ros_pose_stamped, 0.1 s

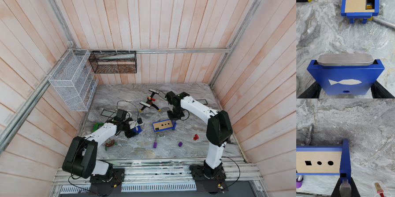R 316 -131 98, 1 -1 -100, 20 -98 1, 12. L 274 144 58, 26 -53 -81, -95 -30 -11, 78. Camera -117 59 880, 63 -1 -78, -2 -100 0
right_pose: {position: {x: 0.3161, y: -0.1306, z: 0.0979}, orientation: {x: 0.995, y: 0.100, z: 0.004, w: 0.005}}
right_gripper: {position: 0.0120}
left_pose: {position: {x: 0.2740, y: 0.1444, z: 0.0577}, orientation: {x: 0.756, y: -0.576, z: 0.277, w: 0.138}}
left_gripper: {position: 0.0779}

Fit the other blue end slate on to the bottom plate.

right_pose: {position: {x: 0.3162, y: -0.1306, z: 0.0980}, orientation: {x: 0.995, y: 0.100, z: 0.005, w: 0.005}}
right_gripper: {position: 0.0000}
left_pose: {position: {x: 0.2809, y: 0.1097, z: 0.0832}, orientation: {x: 0.705, y: -0.541, z: 0.393, w: 0.235}}
left_gripper: {position: 0.0637}
